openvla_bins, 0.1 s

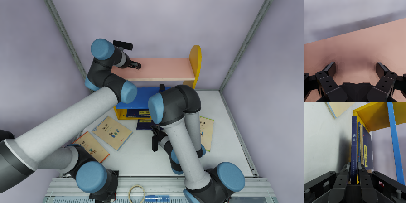R 5 183 925, -47 -33 82, -1 -93 -38, 12. L -117 -202 776, 24 -4 97, 94 25 -22, 78. Camera 898, -1 -64 -77

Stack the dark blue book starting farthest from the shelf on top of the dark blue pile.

117 124 120 128 128 128 1 128 128 128 128 128 128 235
